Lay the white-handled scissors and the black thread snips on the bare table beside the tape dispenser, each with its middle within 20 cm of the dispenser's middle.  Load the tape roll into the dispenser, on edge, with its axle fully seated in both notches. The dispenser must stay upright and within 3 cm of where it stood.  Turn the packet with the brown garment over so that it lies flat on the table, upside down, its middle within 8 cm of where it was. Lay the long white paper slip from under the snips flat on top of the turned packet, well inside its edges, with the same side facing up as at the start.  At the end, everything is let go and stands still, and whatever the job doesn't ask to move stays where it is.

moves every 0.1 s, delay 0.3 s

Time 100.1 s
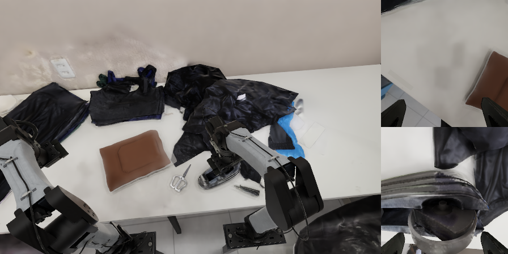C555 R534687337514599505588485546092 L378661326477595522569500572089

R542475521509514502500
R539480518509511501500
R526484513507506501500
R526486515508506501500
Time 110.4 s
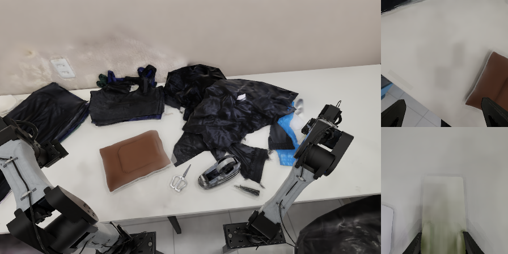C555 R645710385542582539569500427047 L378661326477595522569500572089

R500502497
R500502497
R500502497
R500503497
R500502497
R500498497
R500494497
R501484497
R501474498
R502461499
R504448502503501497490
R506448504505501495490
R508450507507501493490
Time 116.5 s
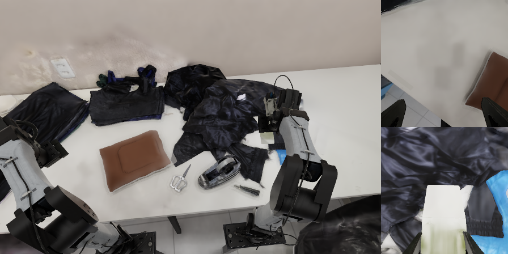C555 R573675376499585553600498506047 L378661326477595522569500572089

R457497493500483502490
R449498492500481502490
R460497493500484502490
R461496493500484502490
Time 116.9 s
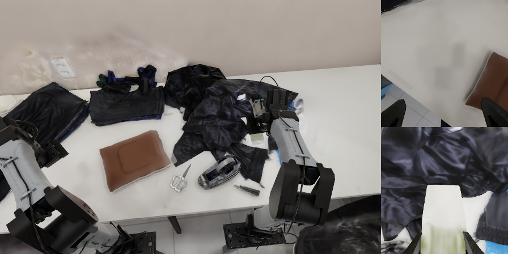C555 R559675375490585552598498521047 L378661326477595522569500572089

R458496492500483502490
R449496492501481502490
R460495493501485502490
R461495493501485502490
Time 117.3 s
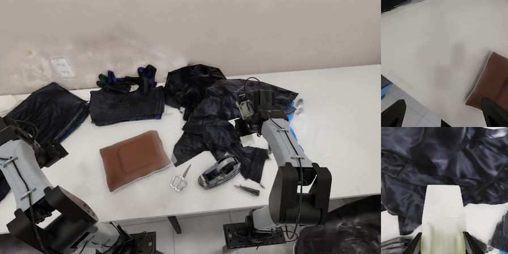C555 R546675373483585549594499535047 L378661326477595522569500572089

R459495493501484502490
R451495492501481503490
R461495494501484503490
R461495495501484503490
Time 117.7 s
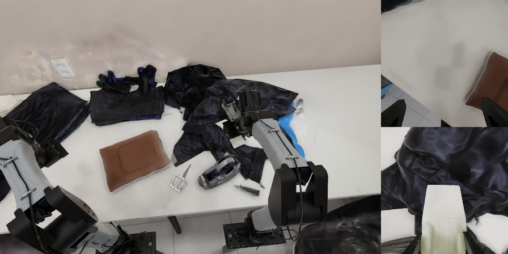C555 R534675371476585547588499548047 L378661326477595522569500572089

R457496497501483502490
R449496497500481502490
R459494499501485503490
R460493499501485503490
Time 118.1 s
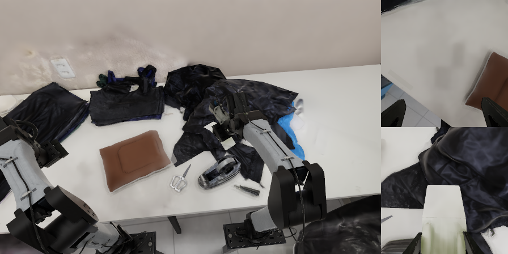C555 R523675368469585543580499559047 L378661326477595522569500572089

R457492499501484503490
R449492499501481503490
R459494498501484503490
R459494497501484503490
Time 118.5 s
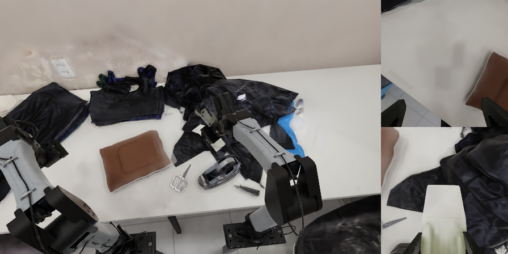C555 R511676367464585538572499570047 L378661326477595522569500572089

R456494496501483503490
R448493496501481503490
R459494496500484503490
R460495496500484503490
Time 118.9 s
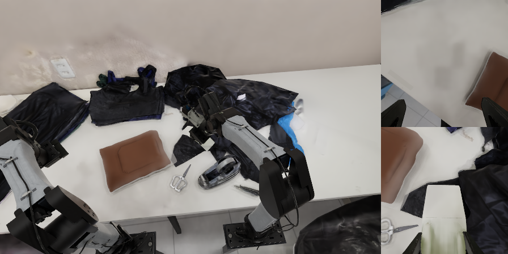C555 R499676366459585533562499579047 L378661326477595522569500572089

R457495495500483503490
R448495494500480503490
R458496493499483503490
R459495494500484503490
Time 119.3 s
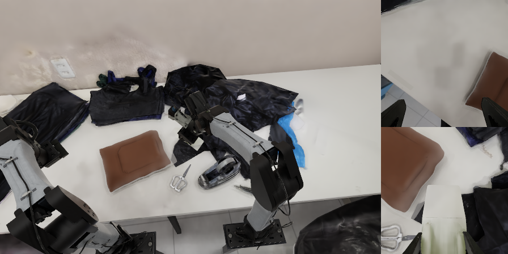C555 R487675365454584528551499586047 L378661326477595522569500572089

R457494493500483503490
R449494493500481503490
R458497492499483503490
R459498493499483503490
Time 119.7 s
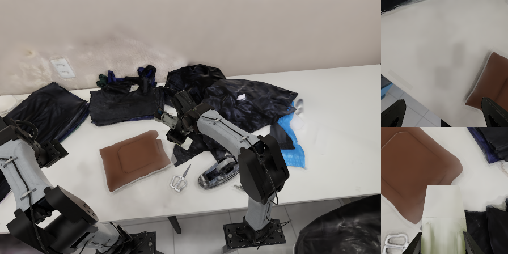C555 R475675363451584521538500592047 L378661326477595522569500572089

R457497492500482503490
R449495492500480504490
R459497490500483504490
R458498491499483504490
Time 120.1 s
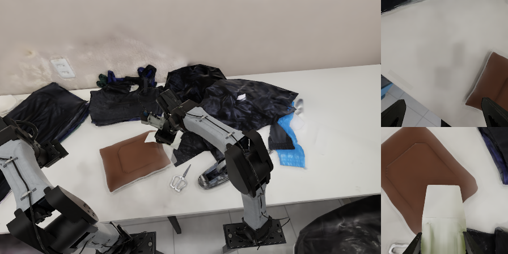C555 R463675362448585514525500597047 L378661326477595522569500572089

R457497491499483504490
R449497491500480504490
R459499489499483504490
R462508490499484504490
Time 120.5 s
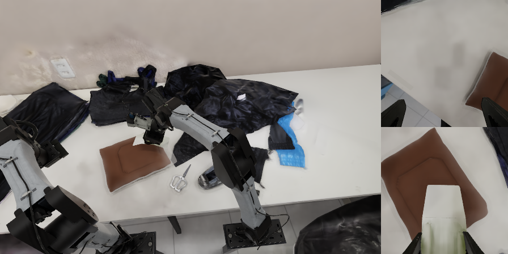C555 R452675361447584507513500599047 L378661326477595522569500572089

R463517490499484504490
R464521491499485504490
R475529488498487503490
R485529489498491502490
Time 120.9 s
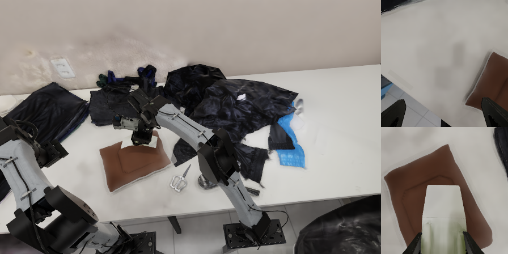C555 R439676360445583500499499600047 L378661326477595522569500572089

R491527491498493502490
R496528490497494501490
R497523489496495501490
R497520489496495501490
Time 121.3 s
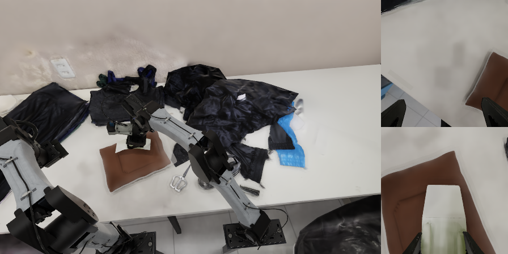C555 R434684359444583497493498600047 L378661326477595522569500572089

R496514490497495501490
R496513490497495501490
R496514490497495501490
R496515490497495501490
